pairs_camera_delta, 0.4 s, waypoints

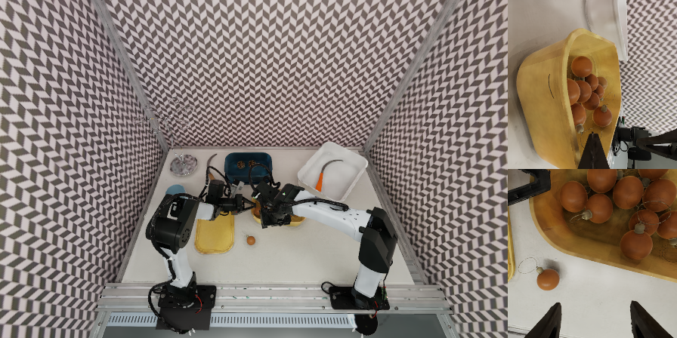R 69 206 814, -10 48 87, 98 -10 17, 57. L -3 158 907, 94 7 34, 33 -44 -83, 0. Camera 882, 0 -63 -78

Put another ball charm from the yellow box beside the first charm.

R: position x=+32 y=-29 z=+19 rotation rx=-8.2 ry=+2.6 rz=+6.7 grip=+1 | L: position x=-3 y=+9 z=+6 rotation rx=-2.5 ry=-2.1 rz=+0.4
